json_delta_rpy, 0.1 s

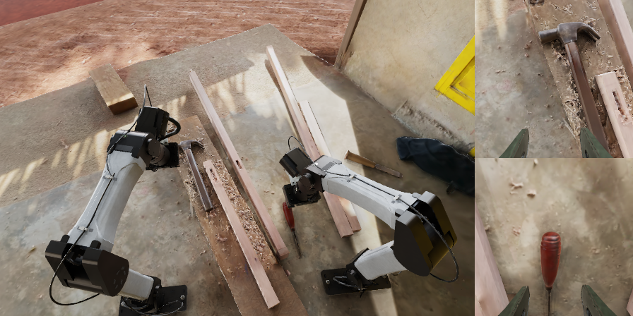R 244 -162 103, 13 6 -99, 13 -99 -5, 49. L 355 233 253, 45 1 -89, 1 -100 -1, 49. Camera -95 42 892, 56 -3 -83, -9 -100 -3

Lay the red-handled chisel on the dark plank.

{"right": {"position": {"x": -1.6, "y": 2.0, "z": -0.5}, "rotation": {"roll": 0.1, "pitch": 0.0, "yaw": -0.4}, "grip": 0.55}, "left": {"grip": 0.54}}
